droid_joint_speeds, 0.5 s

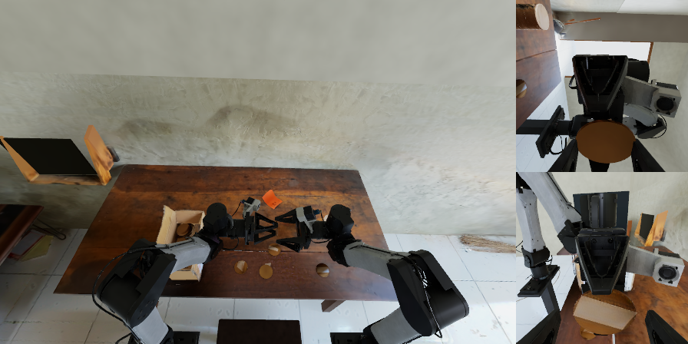R joints 20 95 39 52 -71 -1, 287 -38 218, -1 100 -2, 100 0 -4, 77. L joints -29 100 45 54 62 -91, 286 -18 224, -1 -100 -1, 2 -1 100, 48. Camera -49 47 867, 67 -2 -74, 0 -100 3

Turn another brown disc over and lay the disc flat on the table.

[0.00, 0.00, 0.01, -0.03, -0.01, -0.02, 0.18, 0.00, 0.00, -0.01, 0.02, 0.00, -0.01, 0.56]
